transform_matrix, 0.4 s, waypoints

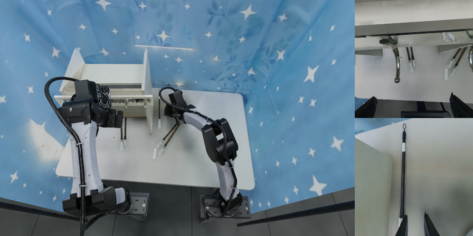R 484 53 67, 55 37 -75, 7 -92 -39, 19. L 268 277 306, 45 1 -89, 0 -100 -1, 92. Camera -117 10 947, 53 0 -85, 3 -100 2
right matrix: 0.834 0.075 0.547 0.484 -0.158 -0.917 0.365 0.053 0.529 -0.391 -0.753 0.067; gripper: 0.019
left matrix: 0.893 -0.001 0.450 0.268 -0.007 -1.000 0.011 0.277 0.450 -0.013 -0.893 0.306; gripper: 0.092

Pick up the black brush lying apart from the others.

right matrix: 0.808 0.090 0.583 0.505 -0.188 -0.897 0.399 0.081 0.559 -0.432 -0.708 0.060; gripper: 0.018
